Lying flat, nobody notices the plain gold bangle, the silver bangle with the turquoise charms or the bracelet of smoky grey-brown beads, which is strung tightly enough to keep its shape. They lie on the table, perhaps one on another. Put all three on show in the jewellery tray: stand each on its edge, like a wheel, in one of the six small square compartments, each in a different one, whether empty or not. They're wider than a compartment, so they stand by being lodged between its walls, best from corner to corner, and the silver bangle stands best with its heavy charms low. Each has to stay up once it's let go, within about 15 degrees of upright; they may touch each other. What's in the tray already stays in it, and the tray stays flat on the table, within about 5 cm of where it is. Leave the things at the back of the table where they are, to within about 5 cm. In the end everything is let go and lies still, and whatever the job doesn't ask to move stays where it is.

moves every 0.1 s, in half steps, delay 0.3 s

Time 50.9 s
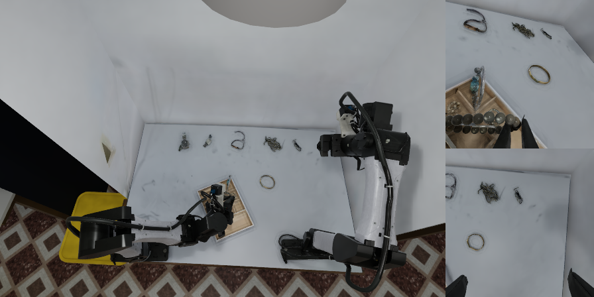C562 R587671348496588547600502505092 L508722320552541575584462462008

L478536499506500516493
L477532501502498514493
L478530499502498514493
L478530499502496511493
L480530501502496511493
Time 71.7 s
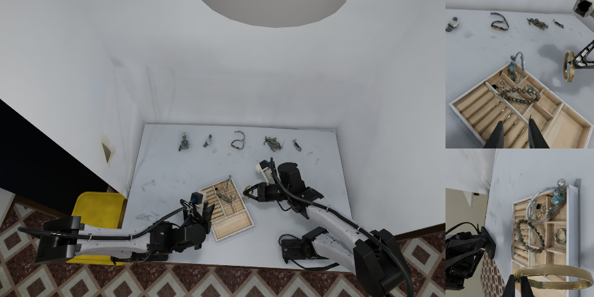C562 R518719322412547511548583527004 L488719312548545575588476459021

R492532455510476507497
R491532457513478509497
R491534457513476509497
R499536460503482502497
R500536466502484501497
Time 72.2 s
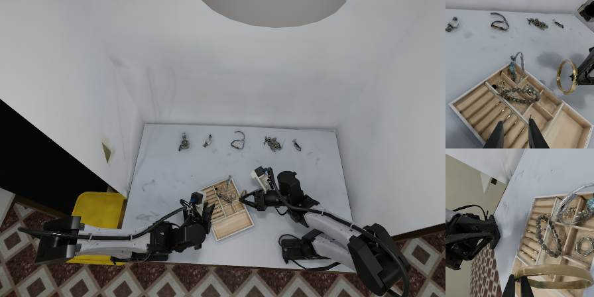C562 R514719316406534505531581550004 L488719312548545575588476459021

R500532468503486502497
R500538468503486502497
R501540467502486501497
R502536470500488500497
R504530471497490498497
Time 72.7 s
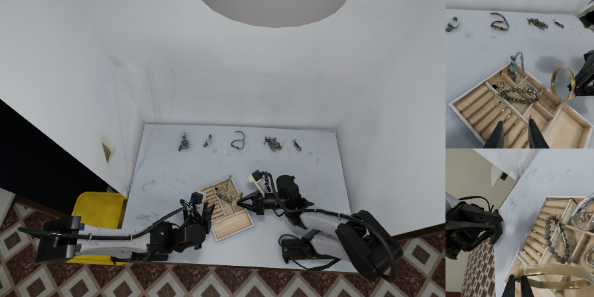C562 R512721314404528501523577560004 L488719312548545575588476459021

R506524475497492498497
R506520477495492497497
R506520477495494497497
R506520477495494497497
R505516482496494499497
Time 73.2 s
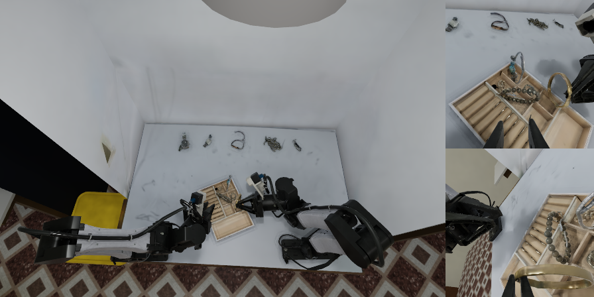C562 R511723312403526498519576563004 L488719312548545575588476459021

R502508490
R502504494
hold
hold
hold
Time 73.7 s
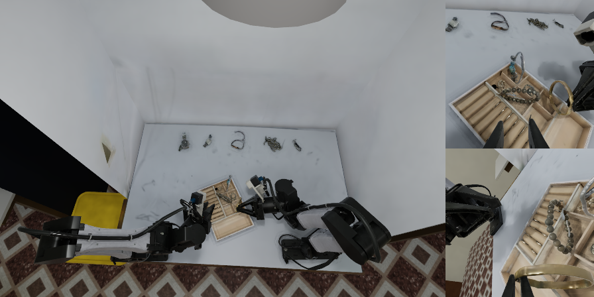C562 R512726310404527495518577561004 L488719312548545575588476459021

hold
R500502503508500499497
R500504500518498498497
R500506500531496498497
R500510500538496498497
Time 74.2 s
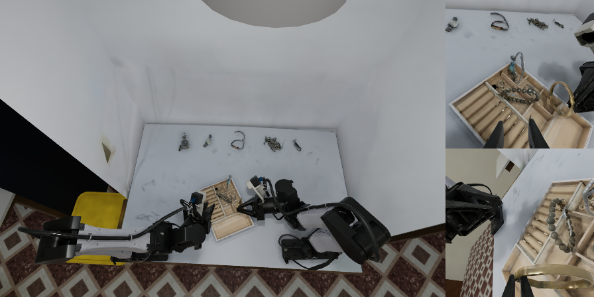C562 R512726309404527494517577562004 L488719312548545575588476459021

R500514503544496497497
R501516506546496498497
R501520506540498496497
R501522506532498496497
R500522507522500496497
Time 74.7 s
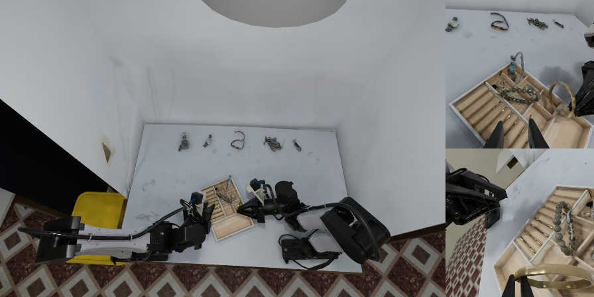C562 R512727308404527495514564576004 L488719312548545575588476459021

R500522507512502496497
R501522506507504497497
R501520506502504497497
R499520504501504496497
R498514506
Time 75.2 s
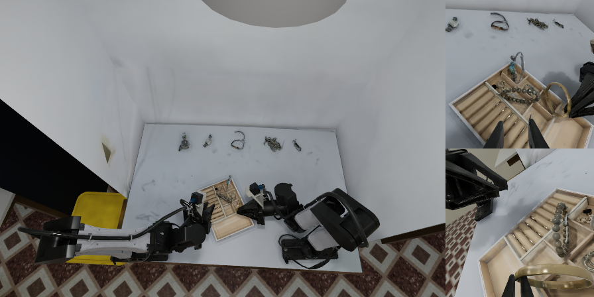C562 R512730308404528496511550586004 L488719312548545575588476459021

R498510506
R501506506
R499506504
R499504504
R499504504
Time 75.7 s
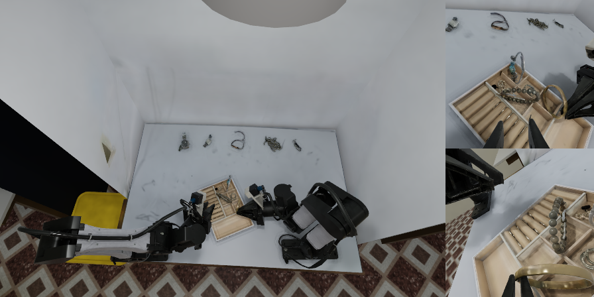C562 R512732308404528496511550586004 L488719312548545575588476459021

R499504504
R500504503
R500504503
R500504503
R500504503
R500502503
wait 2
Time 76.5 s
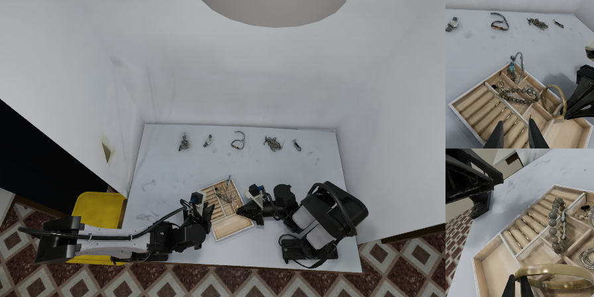C562 R512733309404529497512549586004 L488719312548545575588476459021

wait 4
R502502501498502499514
R502502501500502500514
R502498501500500500510
R498494496
R498492496502496504500
R497488498504496505500
R507484497
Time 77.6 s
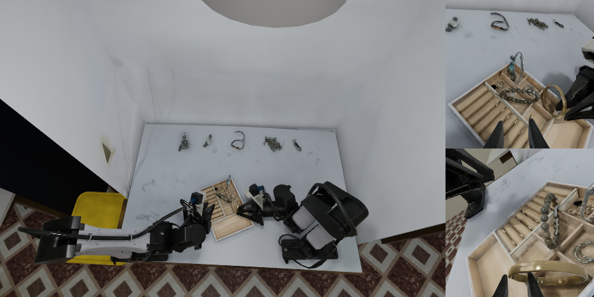C562 R513734309405532500516550585016 L488719312548545575588476459021

R518482495
R528466498504496505500
R537460499507496505500
R536440498510494507500
R531422498513492509500
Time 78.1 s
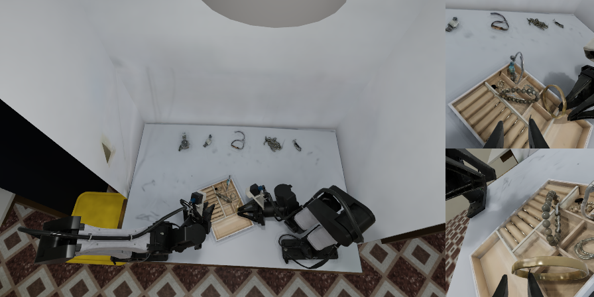C562 R514733309405532499517551584016 L488719312548545575588476459021

R515396506519490511500
R506380512522490513500
R499408512521492512500
R498442510519494511500
R498472506510496507500
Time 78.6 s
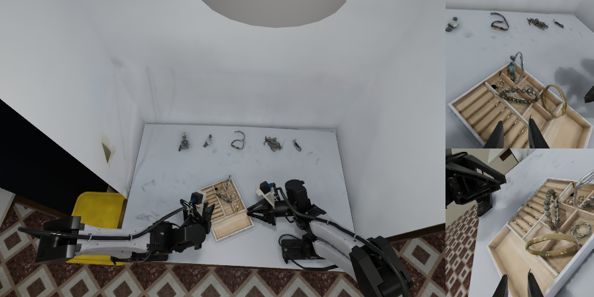C562 R522724307406535498519556581016 L488719312548545575588476459021

R499482504507496505500
R499482504505496503500
R499482504505498503500
R498484506507498505500
R498490503
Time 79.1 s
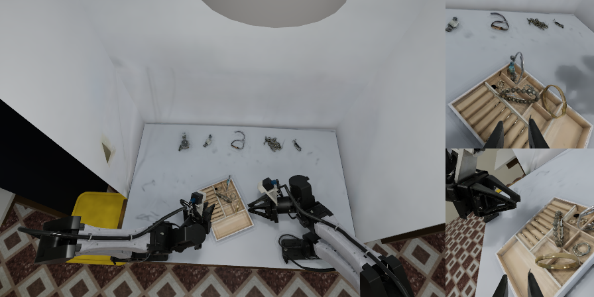C562 R522716308405531498515550585016 L488719312548545575588476459021

R498492503
R499494502
hold
hold
hold
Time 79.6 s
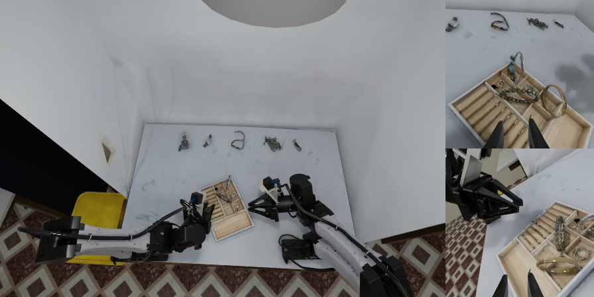C562 R522714309404529498513549586016 L488719312548545575588476459021

hold
hold
hold
hold
hold
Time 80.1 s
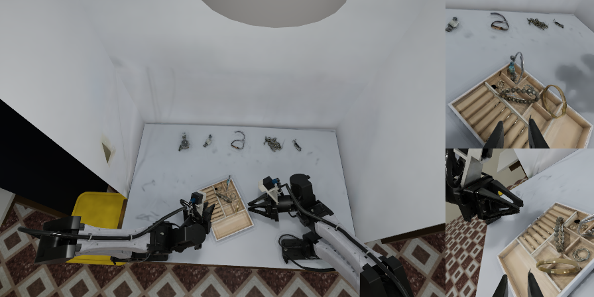C562 R522714309404529498513548587016 L488719312548545575588476459021

hold
hold
hold
hold
hold
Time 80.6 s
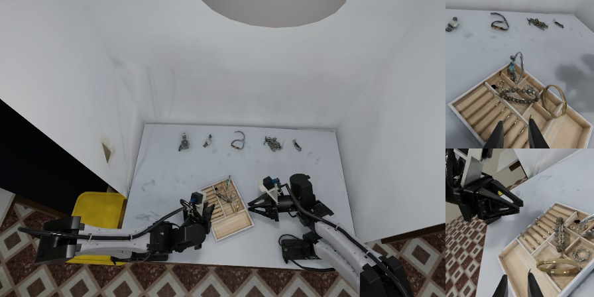C562 R522714309404529498513548587016 L488719312548545575588476459021

done
